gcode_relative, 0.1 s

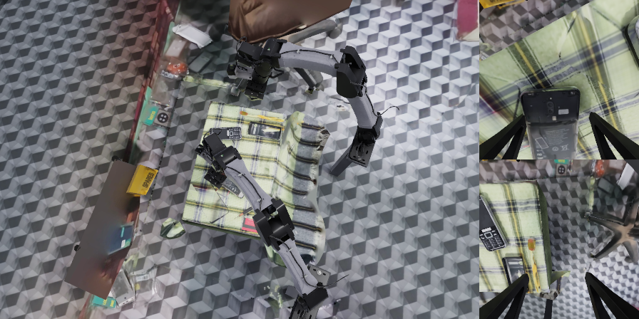R 458 -292 102, 18 3 -98, 17 -99 0, 86. L 450 23 16, 15 -8 -99, -22 -97 4, 92. Camera 249 327 1296, 12 -27 -95, -92 -40 0

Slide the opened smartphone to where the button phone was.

T1 G91 G1 X0.0 Y0.0 Z0.0 A0.0 B0.0 C0.0 S86.2
T2 G91 G1 X-4.5 Y-7.5 Z0.0 A-0.3 B-0.3 C-3.4 S92.0
